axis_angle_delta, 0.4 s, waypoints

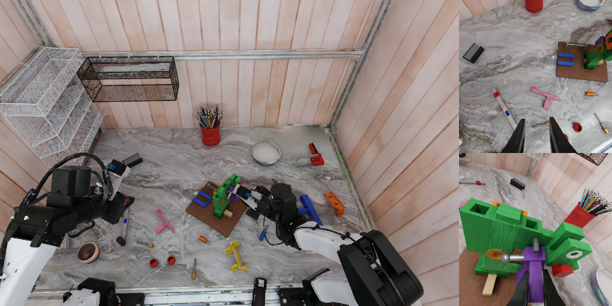R 303 -97 130, 64 71 -31, 76 -51 39, 13. L 230 231 241, 60 -31 -74, -46 -89 0, 24. Camera -115 -55 858, 63 -1 -77, -3 -100 -1

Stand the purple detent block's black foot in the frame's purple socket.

right position: -0.2 0.1 -0.3; rotation: -0.13 0.98 0.13 0.6; gripper: 0.0
left position: 0.0 -0.1 0.0; rotation: 0.43 0.90 0.01 0.6; gripper: 2.4
